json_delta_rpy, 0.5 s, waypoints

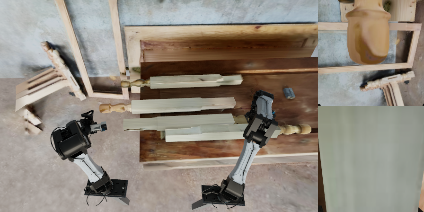R 385 -535 50, -30 -23 -92, -94 -10 33, 85. L 377 457 70, 94 -6 -34, -35 -3 -94, 94. Camera -140 39 999, 56 2 -83, 6 -100 2

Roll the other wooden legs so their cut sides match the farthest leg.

{"right": {"position": {"x": -4.5, "y": -4.2, "z": -5.0}, "rotation": {"roll": 0.1, "pitch": 0.2, "yaw": -0.1}, "grip": 0.26}, "left": {"position": {"x": 0.0, "y": 0.0, "z": -0.1}, "grip": 1.00}}
